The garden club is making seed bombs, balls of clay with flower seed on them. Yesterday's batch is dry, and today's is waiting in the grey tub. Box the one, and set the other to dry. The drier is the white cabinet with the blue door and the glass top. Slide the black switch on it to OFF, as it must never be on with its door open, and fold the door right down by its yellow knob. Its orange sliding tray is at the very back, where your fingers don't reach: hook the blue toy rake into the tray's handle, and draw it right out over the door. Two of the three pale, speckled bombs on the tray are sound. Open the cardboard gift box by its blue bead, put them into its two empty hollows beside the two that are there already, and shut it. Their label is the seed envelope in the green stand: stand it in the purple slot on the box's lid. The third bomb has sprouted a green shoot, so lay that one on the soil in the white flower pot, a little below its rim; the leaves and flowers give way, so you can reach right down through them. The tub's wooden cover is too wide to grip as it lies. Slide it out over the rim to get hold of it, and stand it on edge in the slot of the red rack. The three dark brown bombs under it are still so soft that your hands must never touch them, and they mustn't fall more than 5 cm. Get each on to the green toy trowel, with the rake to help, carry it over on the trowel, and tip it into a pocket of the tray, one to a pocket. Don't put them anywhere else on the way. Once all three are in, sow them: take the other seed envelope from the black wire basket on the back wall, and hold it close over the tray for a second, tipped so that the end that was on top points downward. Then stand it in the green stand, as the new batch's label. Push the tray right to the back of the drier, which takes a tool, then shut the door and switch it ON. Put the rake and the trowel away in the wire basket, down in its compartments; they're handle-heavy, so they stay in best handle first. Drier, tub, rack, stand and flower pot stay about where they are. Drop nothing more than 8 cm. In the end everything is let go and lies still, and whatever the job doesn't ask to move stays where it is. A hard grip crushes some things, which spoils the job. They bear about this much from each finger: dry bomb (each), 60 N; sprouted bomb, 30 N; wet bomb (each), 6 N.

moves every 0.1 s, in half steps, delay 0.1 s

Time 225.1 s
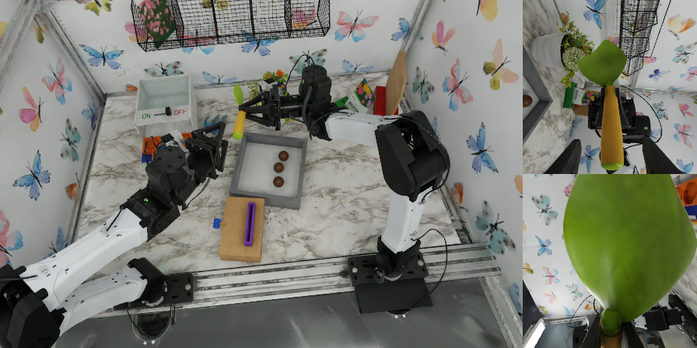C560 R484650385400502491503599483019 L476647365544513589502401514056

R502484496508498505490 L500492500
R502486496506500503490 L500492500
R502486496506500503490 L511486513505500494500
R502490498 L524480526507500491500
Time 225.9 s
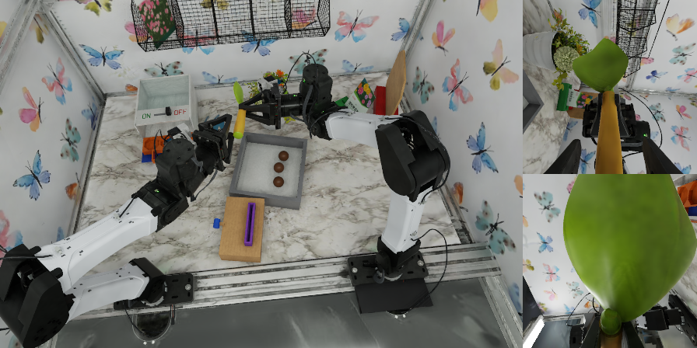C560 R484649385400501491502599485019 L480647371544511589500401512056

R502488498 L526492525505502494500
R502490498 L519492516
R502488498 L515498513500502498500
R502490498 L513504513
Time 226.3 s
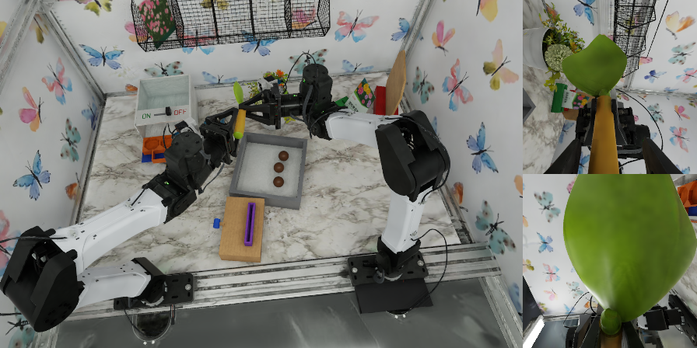C560 R484649385400501491502599485019 L483646375545509589498401511056

R502490498 L517508516
R502490498 L517514516
R502488498 L517514516
R502490498 L515508513498502500500
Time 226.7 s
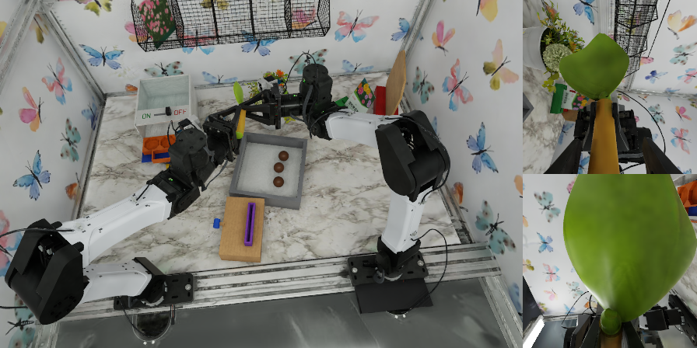C560 R484649385400501491502599485019 L485646377545510589498401512056

R502490498 L511504509
R502490498 L508502505
R502490498 L506506503
R500490498 L506508501
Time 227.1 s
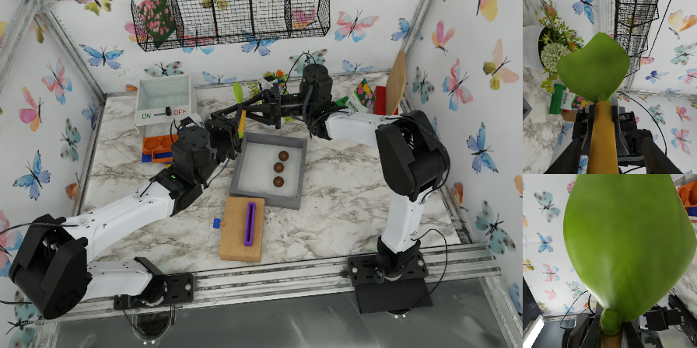C560 R484649385400501491502599485019 L486646378545509589498401512056

R502490498 L506508501
R502490498 L506508501
R500490498 L506508501
R500490496 L506508501
R500490496 L506508503
R500490496 L506506501
R500490496 L504504500
R500492498
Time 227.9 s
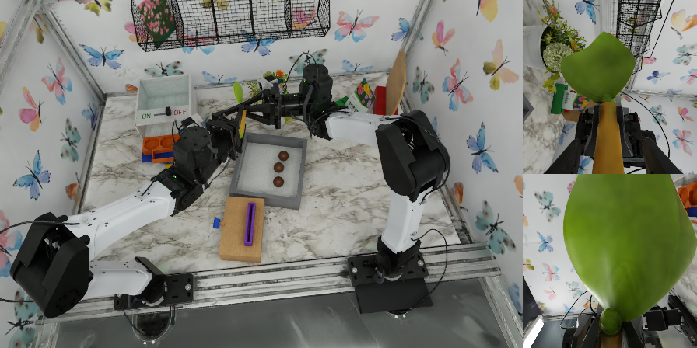C560 R484649385400501491502599486019 L486647378545510589498401512056

R500492498
R500496498
hold
L500500500500502500460
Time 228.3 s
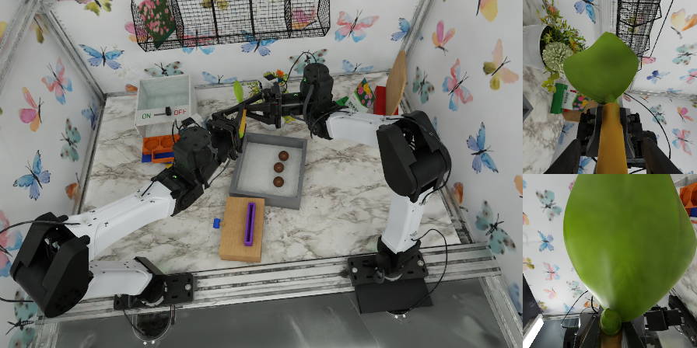C560 R484648384400500491501599487019 L486647378545510589498401512056

L500500500500502500460
L500500500500500500464
L500500500500502500477
L500500500500500500478
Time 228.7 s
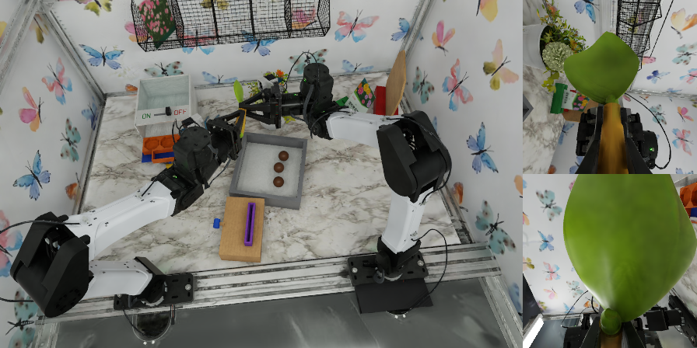C560 R484648384400500491501599487019 L486647378545510589498401512023

L500500500500500500478
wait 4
R500500500500498500531
R500500500500500500531
R500500500500500500525
R498504500
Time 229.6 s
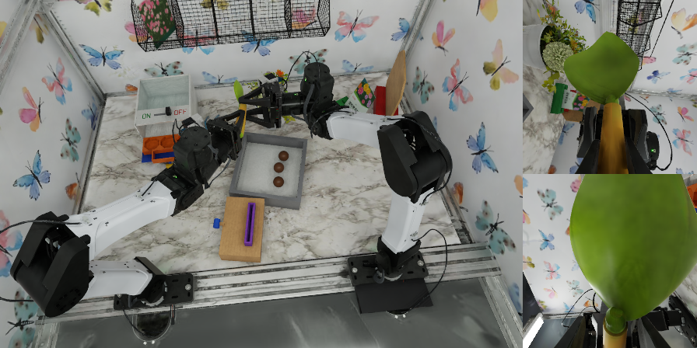C560 R484647384400500491501599488048 L486647378545510589498401512023

R498510502
R498514504
R498514504
R498514504
R498516504
R498514504
R526516500496496498500 L464516477495508510490
R555520497496492496500 L426532453490514519490
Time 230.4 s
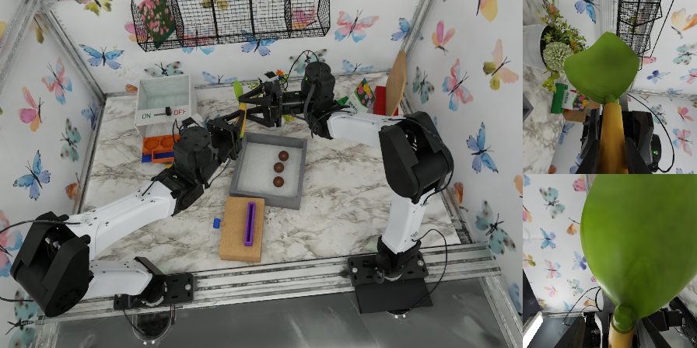C560 R485646384400499491500599489049 L486647378546511588498401513023

R578528501495496491500 L389538441490510539490
R588536504493500489500 L375542442493506558490
R564546500494504481500 L400546454493506576490
R542556498492506477500 L419564466490506587490
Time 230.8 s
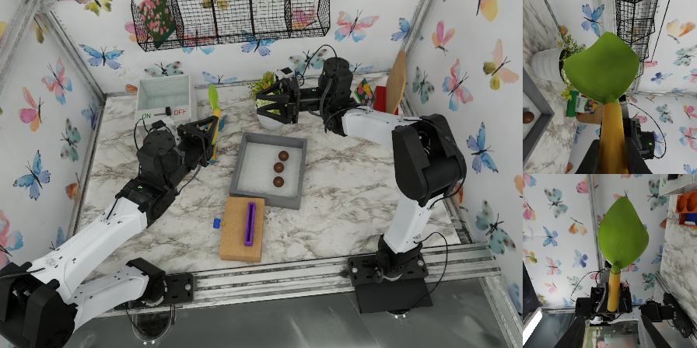C560 R496645386400501492501600492049 L468646372543516589512401512023

R520560496495508471500 L436568474485510591490
R512560497495510467500 L436552476489514591490
R506556501502516460500 L434534474492518588490
R504554502508520455500 L433528470490522587490
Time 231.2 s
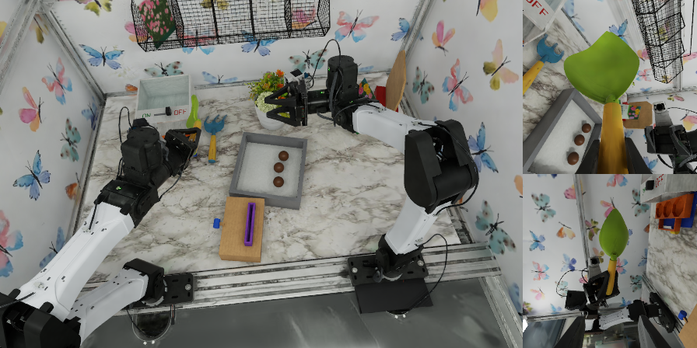C560 R501649386401512497512599495049 L457653369534537587550415517023

R500556500513524445500 L433528470488528585490
R498560500516526437500 L433530470484532585490
R498560500518528433500 L433538470480538583490
R504560502521530430500 L435540468474544580490
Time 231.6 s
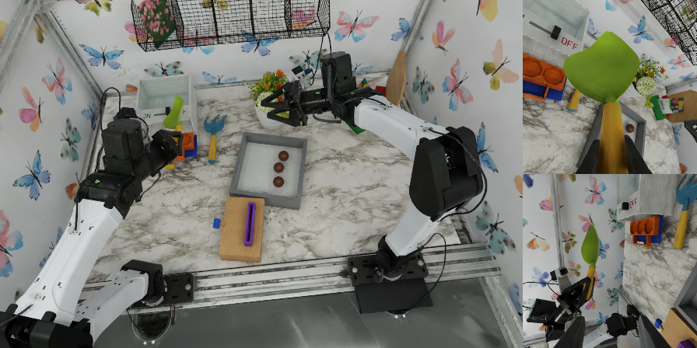C560 R499652386406532511533594505049 L445654367524552582580441514023

R506558503522532432500 L433542466473550576490
R508554505522532432500 L433538464471554572490
R510552505522534434500 L431538461470560565490
R512548505522534434500 L429538461468566561490
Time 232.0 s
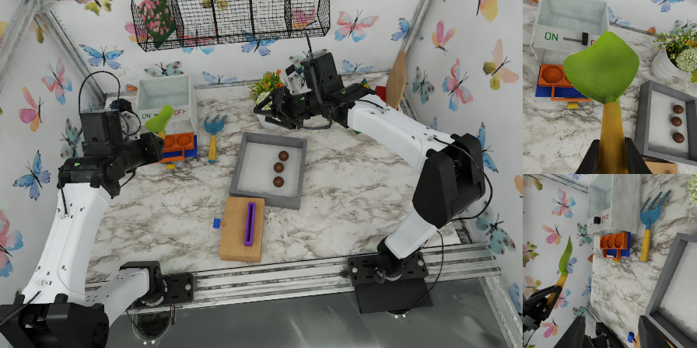C560 R496655385421554528559580513049 L432657365516568571596474504023

R516546505524534434500 L420530472471554550490
R518544506524534434500 L415522484472542540490
R519544508524536434500 L449516485482530524490
R519552508522536432500 L483512484487524513490
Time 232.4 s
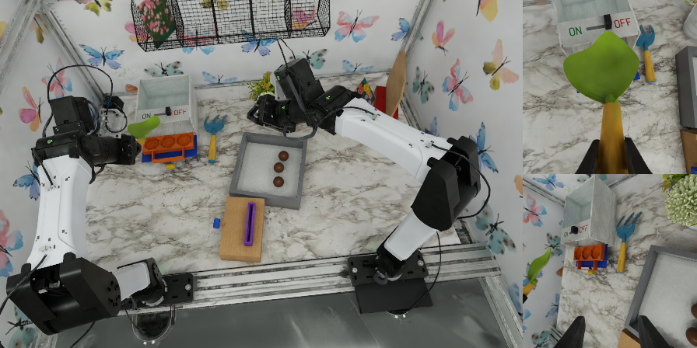C560 R494655383441566546579560516049 L416660364510580559599497488023

R515564509523538430500 L508510479492518503490
R515570507523538428500 L512506483494512499490
R503574506525540428500 L511502487496508498490
R495574506527540430500 L511502489496506498490
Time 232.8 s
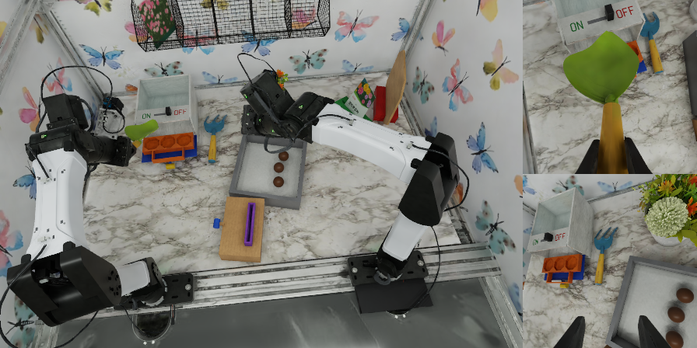C560 R491658382466571562593534513049 L415661363510582556598501481023

R465592507524536438500 L511502489496506498490
R443610505521530444500 L511502489496506498490
R429626507512522459500 L509502489496506498490
R425634507505516470500 L509502491496504498490
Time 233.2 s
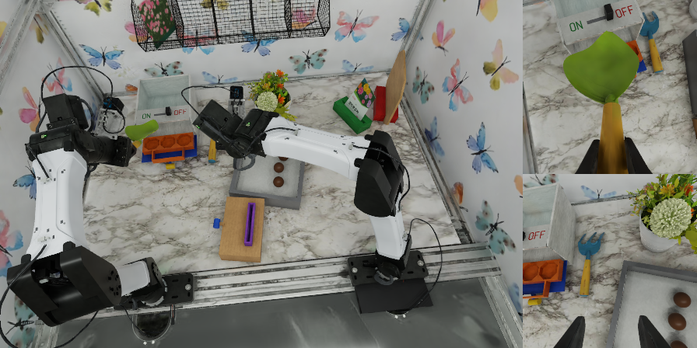C560 R478669382489568573599510506049 L415661363510582556598501481023

R433630508500512476500 L509502491496504498490
R435626510498510480500 L509502491496504496490
R435620510499508484500 L507502491496504496490
R433618508501506486500 L509502491496504498490
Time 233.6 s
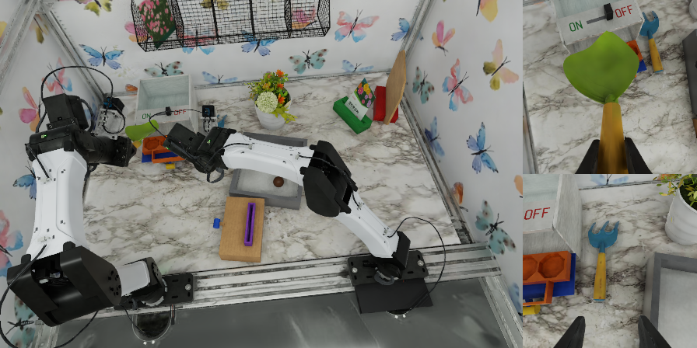C560 R461685384493568573600506504049 L415661363510582556598501481023

R466594501499506484500 L509502491496504498490
R500570496500508482500 L509502491496504498490
R529552495498508480500 L507502491
R530540497500508482500 L507502491496504498490
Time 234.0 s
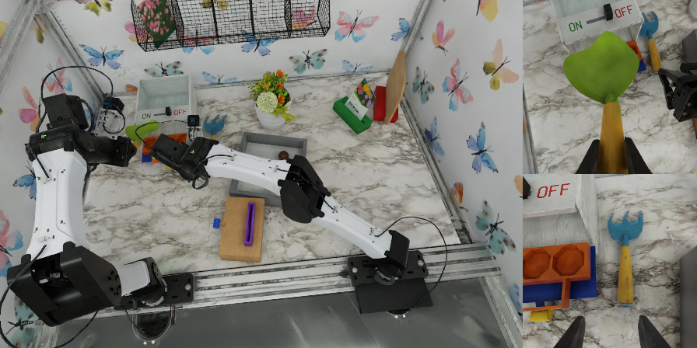C560 R451693384492567573600507505049 L415661363510582556598501481023

R526538498499508484500 L507502491
R526538498499508484500 L507502491496504498490
R526538498499508484500 L509502491496504498490
R526540498501508484500 L509502491496504498490
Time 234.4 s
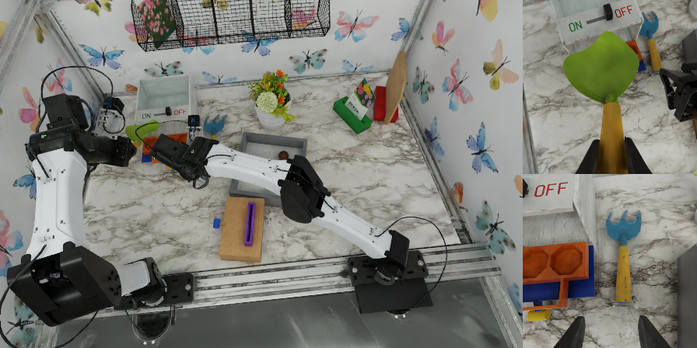C560 R452693384493568573600506505049 L415661363510582556598501480023

R526540498501508484500 L507500491
R524542498499508484500 L507500493
R524542498499508484500 L507500493
R524542498499508484500 L507500495
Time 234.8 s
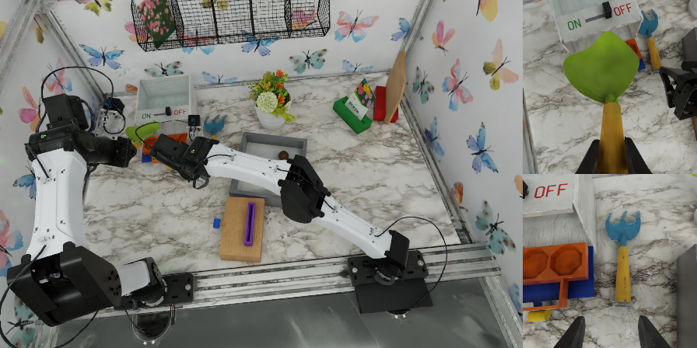C560 R452693384493567574600506504049 L415661363510583555598501480023

R524546498499508484500 L507500495
R526550498500508482500 L507500495
R526550498500508482500 L507500495
R526550498500508482500 L507500495
R524550498499508484500 L507500493
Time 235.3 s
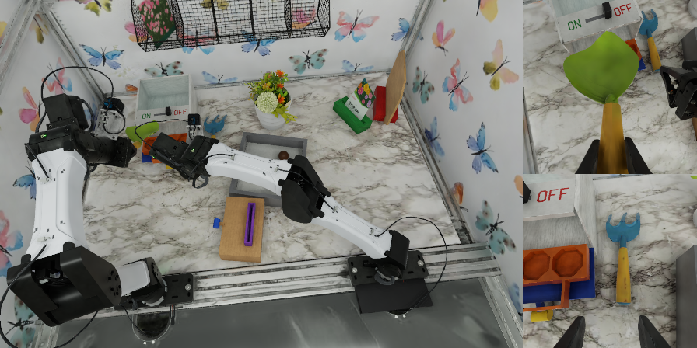C560 R452692384493567574600506504049 L415661363510583555598501480023

R524550498499508484500 L507502495
R520546498499506484500 L504502496
R520544498499504486500 L504500496
R518542498499504486500 L502500496
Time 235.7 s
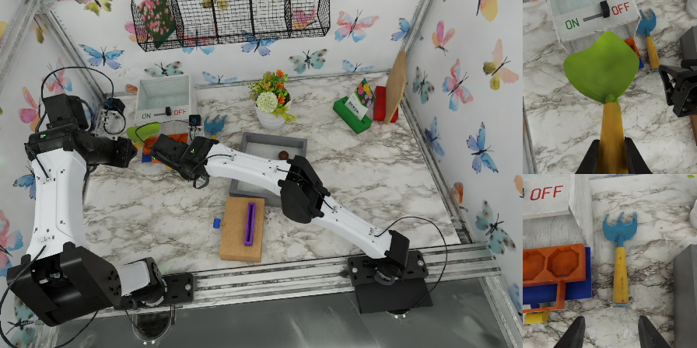C560 R453693385494567574600505503049 L415661362511583555598500479023

R518540498499504486500 L502500496
R514532497499504488500
R514532499499504488500
R514532499499504490500
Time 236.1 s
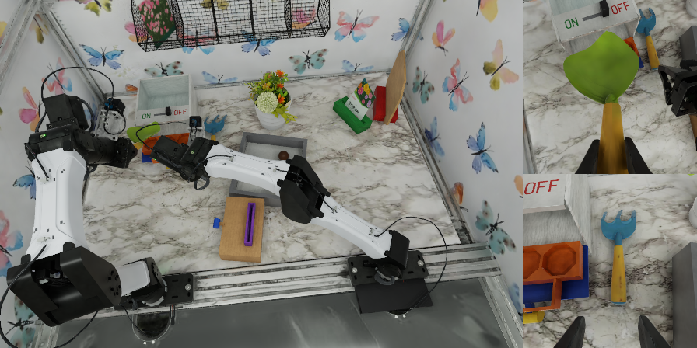C560 R453694384495567574600504503049 L415661362511583554598500479023

R516536498499504488500
R516536498499504488500
R516536498499504488500
R516536498499504488500
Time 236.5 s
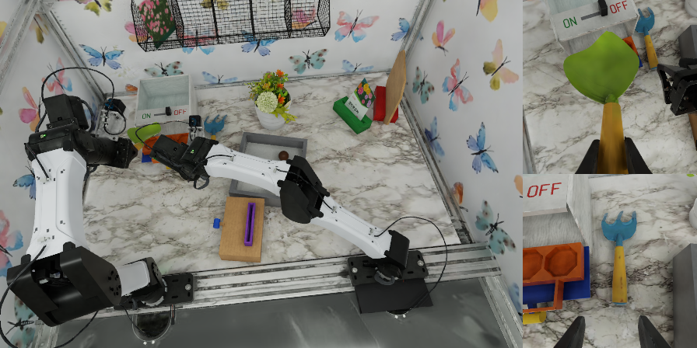C560 R453693385495567574600504503049 L416661362512583554598500479023

R516536498499504488500
R516536498499504488500
R516536498499504488500
R512534497499502490500
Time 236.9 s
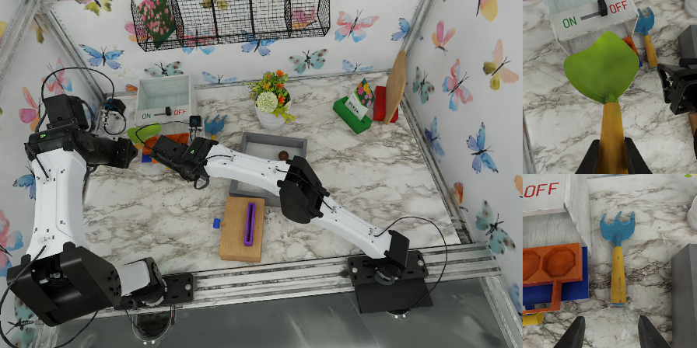C560 R454694385497567574600503502049 L416661362512583554598500479023

R508524497499502492500
R504510498
hold
R500496498
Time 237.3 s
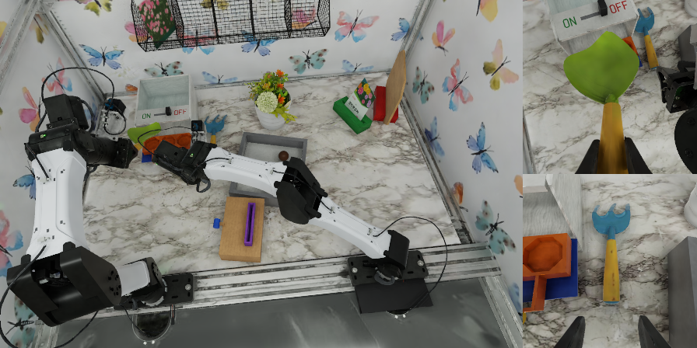C560 R455699384500568573600498501049 L416661362512583554598500479023

R498492500
R498492500
R498492500
R498492500
